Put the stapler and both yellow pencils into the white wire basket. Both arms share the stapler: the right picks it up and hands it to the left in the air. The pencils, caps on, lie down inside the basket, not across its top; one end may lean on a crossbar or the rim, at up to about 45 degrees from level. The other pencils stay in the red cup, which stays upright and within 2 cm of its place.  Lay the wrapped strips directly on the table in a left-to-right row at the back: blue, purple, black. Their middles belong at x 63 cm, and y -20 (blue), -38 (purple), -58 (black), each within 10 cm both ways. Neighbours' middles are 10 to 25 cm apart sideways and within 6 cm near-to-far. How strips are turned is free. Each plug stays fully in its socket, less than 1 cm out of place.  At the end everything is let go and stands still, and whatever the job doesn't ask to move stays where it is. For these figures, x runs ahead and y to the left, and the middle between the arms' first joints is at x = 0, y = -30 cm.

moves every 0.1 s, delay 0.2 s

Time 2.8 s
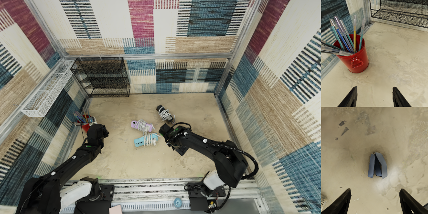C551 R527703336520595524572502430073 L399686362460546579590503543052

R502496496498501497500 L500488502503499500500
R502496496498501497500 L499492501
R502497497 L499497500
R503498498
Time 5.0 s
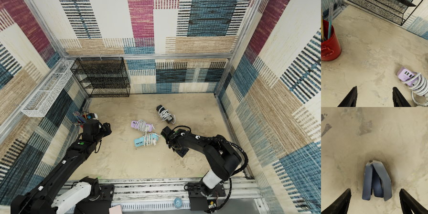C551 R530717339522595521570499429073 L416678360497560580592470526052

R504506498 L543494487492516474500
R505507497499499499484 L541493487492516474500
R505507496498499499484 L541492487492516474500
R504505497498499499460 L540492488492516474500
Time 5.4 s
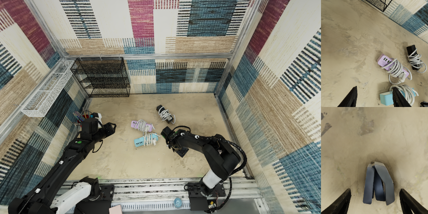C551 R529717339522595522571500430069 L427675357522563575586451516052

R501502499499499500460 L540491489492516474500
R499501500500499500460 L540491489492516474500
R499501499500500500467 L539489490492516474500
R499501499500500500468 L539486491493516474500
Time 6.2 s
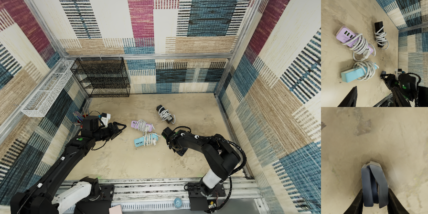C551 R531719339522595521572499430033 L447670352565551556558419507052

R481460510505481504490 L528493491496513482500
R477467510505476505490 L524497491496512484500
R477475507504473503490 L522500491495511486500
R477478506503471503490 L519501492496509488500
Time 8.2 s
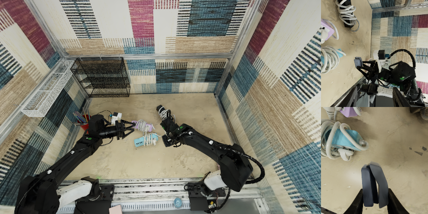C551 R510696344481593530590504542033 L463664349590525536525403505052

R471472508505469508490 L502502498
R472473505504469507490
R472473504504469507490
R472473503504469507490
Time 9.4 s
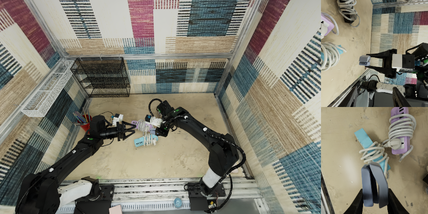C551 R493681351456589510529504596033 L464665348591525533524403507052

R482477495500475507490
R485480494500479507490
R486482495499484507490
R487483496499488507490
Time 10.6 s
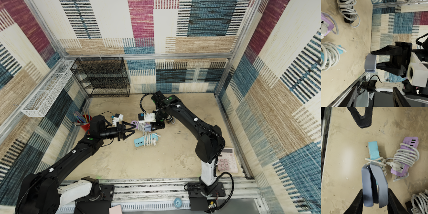C551 R485674354453588494489500599033 L464665348591525533524403507052

R492487497498498506490
R493489497499499506490
R495494498499499504490
R497497498
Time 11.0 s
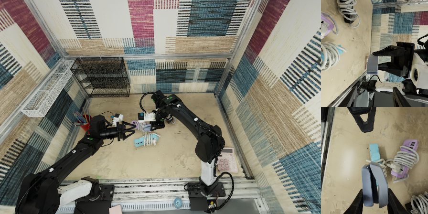C551 R484672353450587493488501599033 L464665348591525533524403507052

R499498500
hold
hold
hold
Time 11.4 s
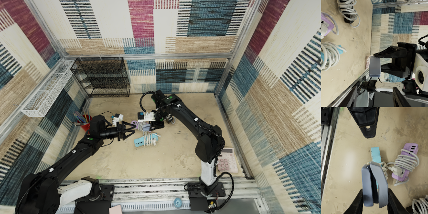C551 R483671353448585491487502599033 L464665348591525533524403507052

L510503505501497500500
L520505510502496500500
L530506511502496500500
L531506513503497500500
L528502513503497499500
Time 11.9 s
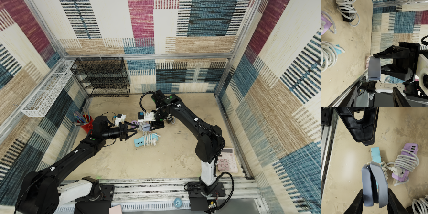C551 R483671353448585491487502599033 L469666348591526533525403507052

L525497515504498498500
L515490514505498498500
L508485513506498497500
L501486508506498497460
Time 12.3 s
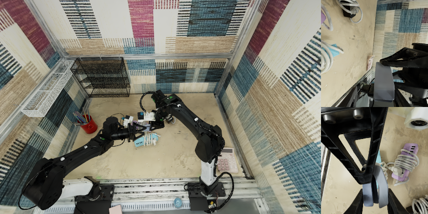C551 R483671353448585491487502599033 L478672349591529531527404510052

L499492503504499498460
L499494502503499498467
L498498501501499499477
R500499500500500500536 L497498502501499500477
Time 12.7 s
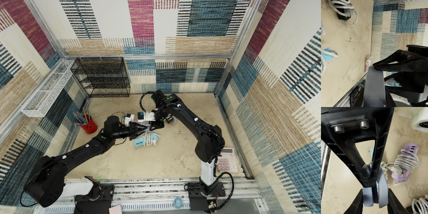C551 R483671353448585491487502599033 L479669350591526532525404507024

R500500500500500500536 L497498502501499500477
R500500500500500500530 L497498502
L497498502
R508492500499501499500 L487498495500500501490
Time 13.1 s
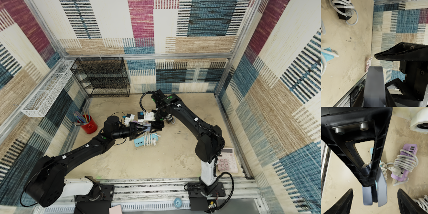C551 R483671353448585492487501599067 L479670350591527532526404507024

R516483501498502498500 L476498488499501502490
R521486514499508498500 L465494488500500505490
R523496524500514498500 L461492490501500507490
R523516527497518496506 L463490496502499510490
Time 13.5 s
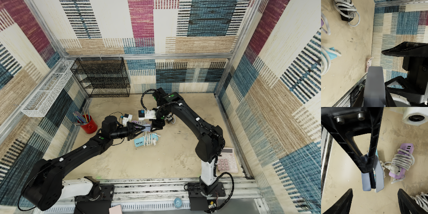C551 R485667355447585495489500599067 L475668350590528534526404508024

R521525528497521496506 L465485501504499512490
R519530529496522496506 L467478505506499512490
R518531531497523496500 L467476505507499513490
R518527534498523496505 L467478505506498513490
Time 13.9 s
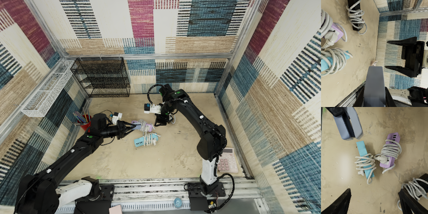C551 R492669364448586503506500600073 L462665351585535541534406508024

R518530534498523496500 L467479505505498514490
R518534534497523496505 L466479506505497514490
R519540534495524495500 L465480508505496515490
R519542534495524495505 L465484509505496515490
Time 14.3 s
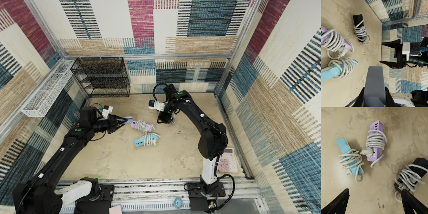C551 R498674374452587514527499596079 L451656356577541548545411504024

R519541534495524495500 L465487510503495515490
R518538531496523496500 L464486510503495515490
R517535529496522496500 L464484511504495515490
R515532525497519497500 L464482511505494515490
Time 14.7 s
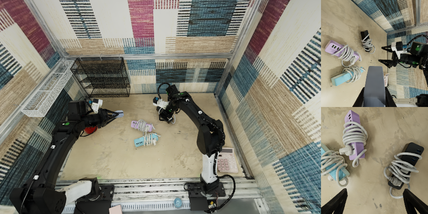C551 R504683384459589522548501588084 L439648360568547557556417502024

R514530522497517497500 L464483510504494515490
R512526518497515497506 L464483511504494515490
R511524516497513497506 L463482512504494515490
R509522514497511497500 L463482511504494515490
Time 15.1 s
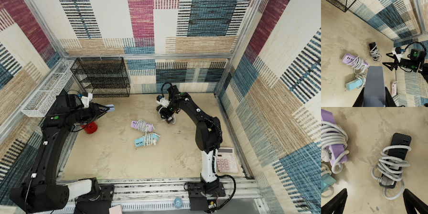C551 R508689391465590527562501578085 L428640364556552565567425502024

R507519513498510497500 L464481511504494514490
R506516513499508498500 L464481511505494514490
R505513512500507498500 L463480511505493514490
R504512511500506499500 L463480511505493515490
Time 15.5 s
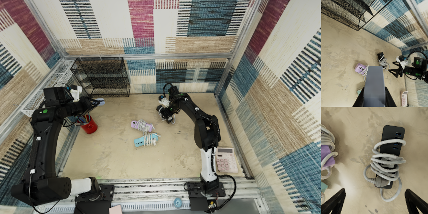C551 R511693394469591528569501572089 L416632368543554572576435504024

R504512510499506499500 L463479512504493515490
R504512509499505499500 L462480512504493515490
R503512509499505498500 L461481512504493515490
R503512508499504498500 L460483511504492515490
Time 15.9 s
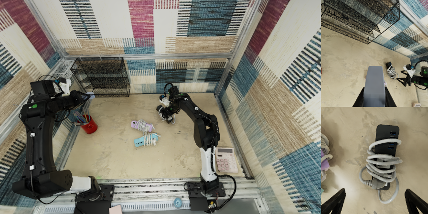C551 R512695396471591529572501569089 L405624372529554579583445507024

R503512508499504498500 L460483512503492515490
R503513507499504498500 L459484512503492516490
R504513507499504498500 L457485512503492516490
R503512506499504499500 L456488511501492516490
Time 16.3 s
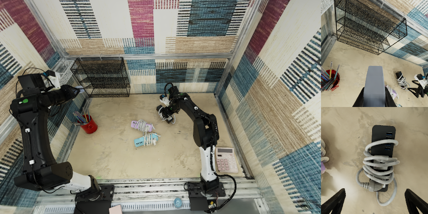C551 R512696398472591530574501567089 L393617376515553584589456512024

R502510505499503499500 L455489512501492516490
R502509505 L455490512500493516490
R501509504 L454493511500492516490
R501509504 L454495511499492516490
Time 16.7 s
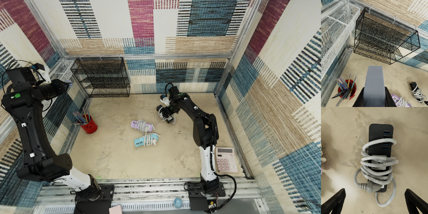C551 R513697399473592530575501566089 L380612380499550586593469519024

R501509502 L454497510498492515490
R501505502 L467498508498495512490
L469501506498495511490
L473503505497496510490
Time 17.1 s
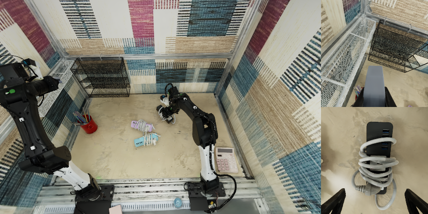C551 R513699399474592529576501565089 L366609383485549586595482526024

L472501506498496510490
L475500506499496508490
L479502505499497506490
L481501505499498506490
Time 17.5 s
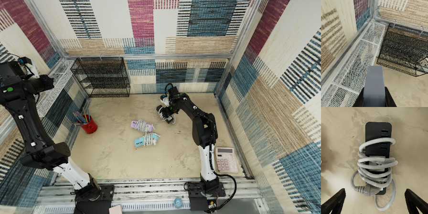C551 R513699400474592529576501565089 L359609385477548585595491531024

L482499506500498506490
L484500506500498505490
L485502505499498504490
L484500505500498504490
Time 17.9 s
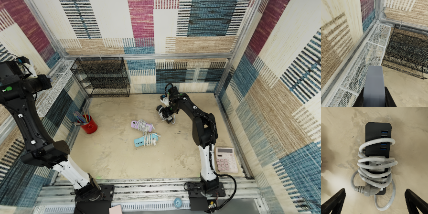C551 R513699400474592530576501565089 L355610386474548584594494533024

L484500505500498504490
L487502504499499503490
L490502504499499503490
L493502503
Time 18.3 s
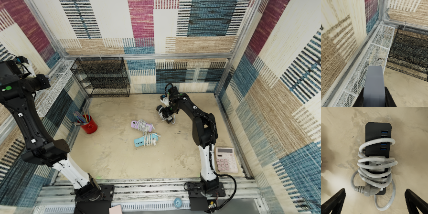C551 R513699400474592530576501565089 L352609386471547583594496535024

L494503502
L495503502
L495503502
L496504502
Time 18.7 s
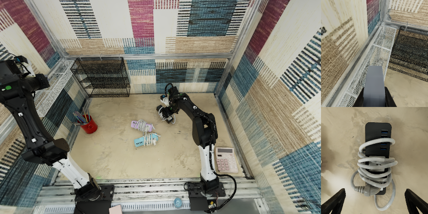C551 R513699400474592530576501565089 L351609387470547583594498535024

L496503501
L497502501
L498501501
hold
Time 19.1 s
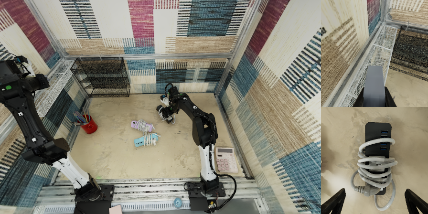C551 R513699400474592530576501565089 L350610387470547583594499535024

hold
L501498500
L501498499
L501498500
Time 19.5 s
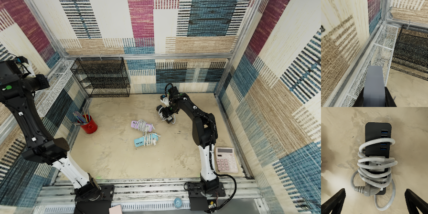C551 R513699400474592530576501565089 L350611387470548582594499535024

L501498500
L501498500
L501498499
L501498500
L501498500
L501498500
L501498500
hold
L501498500
L501498500
L501498499
R496510505501501500500 L496501509502501501490
R493520512502502500500 L492503518
R489531515 L490509525
R489536515 L487517530
R489532514 L489530528496501498490
R488526512 L494535525495502497490
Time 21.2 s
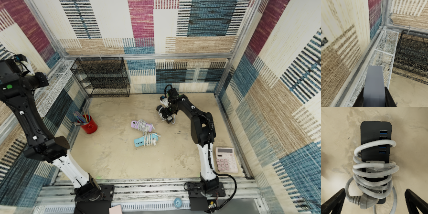C551 R512705402475592529577501564089 L347609391468544584594500535024

R488522509502500500500 L499531520495502497490
R490526507 L501528517495502498490
R493519505 L502515511
R495509504 L501511509
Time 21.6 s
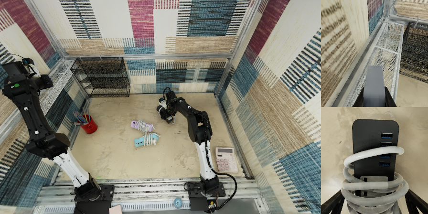C551 R510714405474592530577501564089 L345619397471550582594499535024

R497503502 L498509504499501499517
R498502502 L497507500499500499517
R498502501 L497507500499500499515
R498502501 L500502499
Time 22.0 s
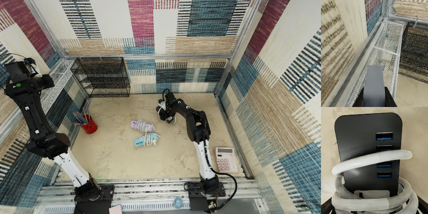C551 R509717406474592530577501564089 L345620398471550582594499534032

R498503500500500499460 L501485493504500502500
R499503500499500499460 L502471488508499504500
R501503500499501499460 L511469483508495507500
R503505499499501499460 L519469480507491510500
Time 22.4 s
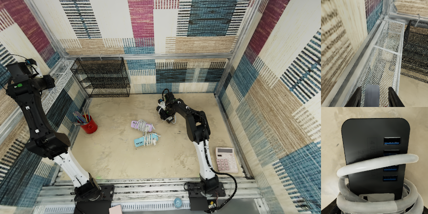C551 R508716407474591531577501564075 L345621399471549582594499534039

R503505498499500499460 L529479485505489511500
R503505498499500499460 L537487496504488511500
R504493495497500498490 L537501503503488510495
R506481491496500498490 L531511504503487509495
